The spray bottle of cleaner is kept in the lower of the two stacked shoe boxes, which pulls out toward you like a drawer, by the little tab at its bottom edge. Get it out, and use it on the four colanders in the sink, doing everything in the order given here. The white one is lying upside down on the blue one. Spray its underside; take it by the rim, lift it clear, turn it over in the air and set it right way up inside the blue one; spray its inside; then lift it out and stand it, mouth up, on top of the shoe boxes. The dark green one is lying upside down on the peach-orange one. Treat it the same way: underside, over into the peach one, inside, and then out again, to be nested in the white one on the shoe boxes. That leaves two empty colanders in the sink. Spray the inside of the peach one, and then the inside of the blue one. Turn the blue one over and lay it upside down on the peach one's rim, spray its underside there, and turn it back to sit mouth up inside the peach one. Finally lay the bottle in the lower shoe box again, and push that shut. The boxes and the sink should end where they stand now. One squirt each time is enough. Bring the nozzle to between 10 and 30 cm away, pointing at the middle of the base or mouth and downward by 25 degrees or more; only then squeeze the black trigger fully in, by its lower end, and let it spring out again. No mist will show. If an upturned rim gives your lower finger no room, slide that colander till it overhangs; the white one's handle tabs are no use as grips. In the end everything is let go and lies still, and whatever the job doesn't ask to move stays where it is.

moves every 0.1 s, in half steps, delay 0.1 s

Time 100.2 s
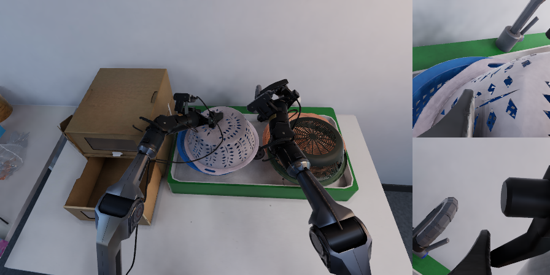C552 R545641405511512599568427501067 L490663403565543563576463447099

L498484502
L500492502
L500496502
hold
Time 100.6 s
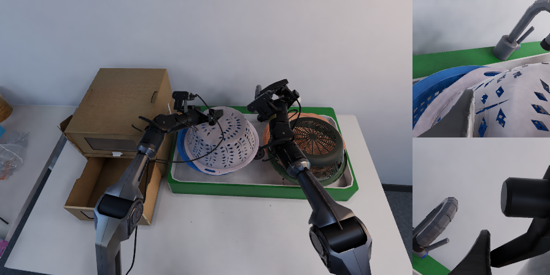C552 R545641405511512599568427501067 L490661403565541564576462448099

hold
hold
hold
L505502506
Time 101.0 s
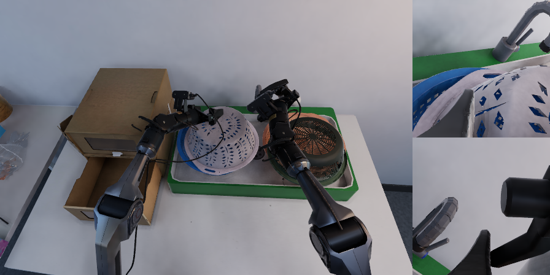C552 R545641405511512599568427501067 L490660404565541564576462447099

L509502511498502502500
L514504519
L518514520492504505500
L521522510490506505500
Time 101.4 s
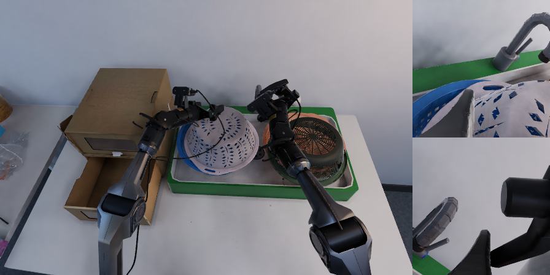C552 R545641405511512599568427501067 L491657407564539566576464447099

L520526500490508505500
L521524488490508505500
L521522484492510505500
L520520480494510503500
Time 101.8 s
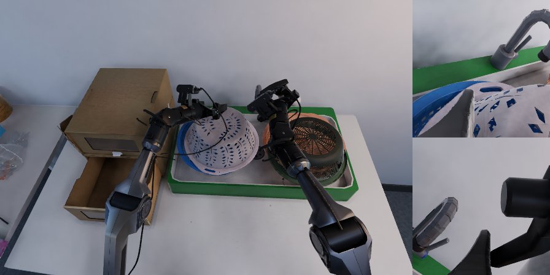C552 R545641405511512599568427501067 L494658407566542563575464445099

L520518480494510503500
L515518485494508501500
L514514483496508500500
L514514483496508500500
